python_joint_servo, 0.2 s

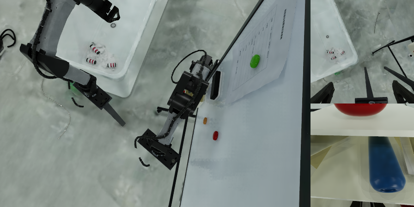R joints 11 121 75 -43 20 -108, 377 -215 978, 8 -33 -94, 88 46 -9, 13. L joints 12 78 99 -84 6 12, 277 273 1308, 47 0 -88, -2 -100 -1, 93. Camera -48 -246 1976, 21 18 -96, 64 -77 0
right.servo_j([0.192, 2.107, 1.304, -0.750, 0.353, -1.879])
right.gripper.move(0.013)
left.servo_j([0.218, 1.357, 1.731, -1.467, 0.103, 0.210])
left.gripper.move(0.093)

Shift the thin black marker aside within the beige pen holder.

right.servo_j([0.198, 2.112, 1.312, -0.723, 0.360, -1.863])
right.gripper.move(0.006)
